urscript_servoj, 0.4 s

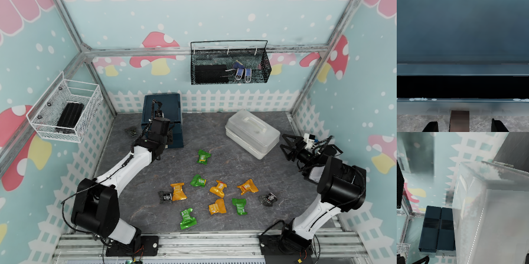R joints -31 106 41 53 -66 68, 413 -373 143, 81 58 -9, 4 -21 -98, 90. L joints -21 88 66 -18 -21 -14, 432 208 189, 79 8 -61, 9 -100 -2, 41. Camera -119 45 883, 63 0 -78, -1 -100 0
servoj([-0.5380, 1.8443, 0.7098, 0.9324, -1.1582, 1.1897]) # right
rq_move(7) # right
servoj([-0.3693, 1.5401, 1.1486, -0.3089, -0.3592, -0.2508]) # left
rq_move(142) # left

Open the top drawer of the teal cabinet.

rq_move(6) # right
servoj([-0.3562, 1.5412, 1.1275, -0.2520, -0.3500, -0.2398]) # left
rq_move(145) # left
